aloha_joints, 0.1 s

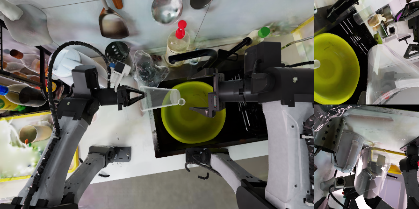R joints -2 82 84 -88 -52 79, 244 -105 440, 7 78 -62, -97 -9 -23, 92. L joints -3 72 48 -32 71 -5, 248 55 389, 12 -95 -27, -48 -30 83, 5. Camera 150 -4 873, 13 2 -99, 1 -100 -2
[-0.061, 1.259, 0.837, -0.550, 1.241, -0.090, 0.06, -0.027, 1.428, 1.465, -1.529, -0.903, 1.375, 0.99]

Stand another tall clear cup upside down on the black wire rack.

[-0.061, 1.254, 0.838, -0.552, 1.243, -0.101, 0.00, -0.030, 1.427, 1.472, -1.534, -0.909, 1.373, 1.00]
